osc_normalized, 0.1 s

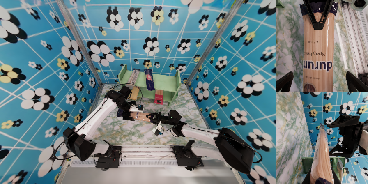R 198 -1 198, 18 98 -6, 6 5 100, 24. L 214 98 224, -8 -51 -86, -99 17 -1, 92. Camera -45 66 794, 64 1 -77, 0 -100 -1

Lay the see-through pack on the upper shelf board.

[0.002, 0.000, 0.009, 0.001, -0.004, -0.004, 1.00, -0.001, 0.002, 0.001, 0.000, 0.000, 0.000, -1.00]
